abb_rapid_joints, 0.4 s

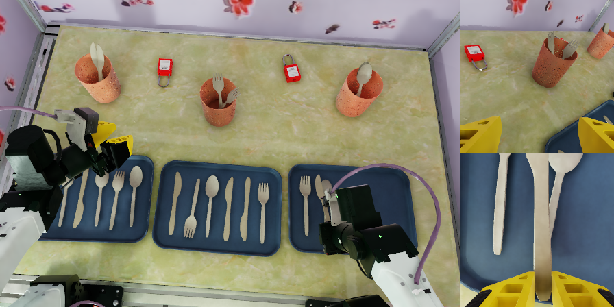R joints 16 61 32 -48 0 3, 182 -259 52, 21 5 -98, 19 -98 0, 12. L joints 5 70 31 11 44 0, 341 225 175, 71 -62 -34, -53 -79 32, 57. Camera 57 -23 879, 34 1 -94, 7 -100 1
T_ROB_R: MoveAbsJ [15.8,61.2,32.1,-48.3,0.3,2.9], vmax, fine, tool0;
T_ROB_R: g_MoveTo 11.7;
T_ROB_L: MoveAbsJ [4.7,69.7,31.4,11.2,43.5,-0.3], vmax, fine, tool0;
T_ROB_L: g_MoveTo 57.2;

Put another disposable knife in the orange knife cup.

T_ROB_R: MoveAbsJ [16.0,60.9,34.0,-49.9,0.2,3.0], vmax, fine, tool0;
T_ROB_R: g_MoveTo 0.0;
T_ROB_L: g_MoveTo 57.7;
